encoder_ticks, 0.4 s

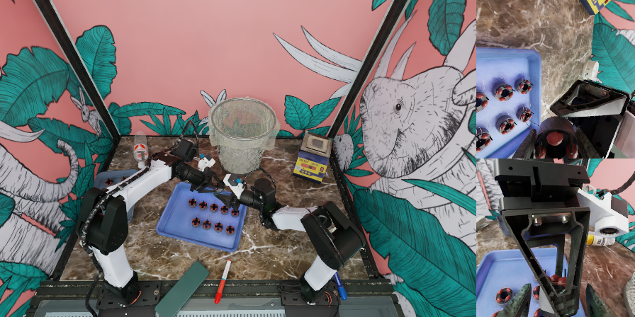R joints 34 96 37 48 -31 -9, 322 10 167, 43 89 -16, 90 -42 6, 53. L joints -29 104 83 -44 47 -30, 324 18 172, -5 -78 -62, -8 -62 78, 35. Camera -125 -23 900, 63 -4 -77, -1 -100 4
2440,3137,2474,2593,1698,1942,53,1716,3235,2996,1544,2577,1712,35

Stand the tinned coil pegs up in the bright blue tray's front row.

2439,3132,2477,2577,1697,1940,80,1771,3240,3074,1413,2593,1796,22
